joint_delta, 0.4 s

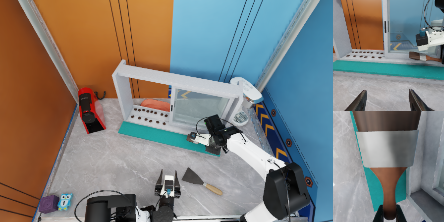R joints 20 95 69 -45 10 -52, 355 -207 109, 36 -6 -93, 88 -32 36, 16. L joints -84 107 28 82 -77 3, 200 12 152, 99 -12 1, -12 -99 -2, 55. Camera -54 52 901, 62 -4 -78, -3 -100 3

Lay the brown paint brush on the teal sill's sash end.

R504537534453545467484 L500500500500500500499
